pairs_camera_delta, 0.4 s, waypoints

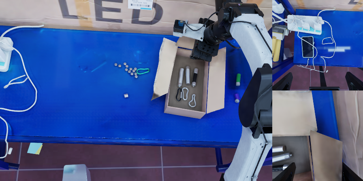R 192 -145 912, -30 15 94, 25 -94 22, 78. L -405 -47 587, -9 -7 99, 100 0 9, 95. Camera 853, 8 -37 -92

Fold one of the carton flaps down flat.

R: position x=-1 y=+1 z=-6 rotation rx=-0.4 ry=-0.9 rz=-0.1 grip=+1 | L: position x=+0 y=+0 z=+0
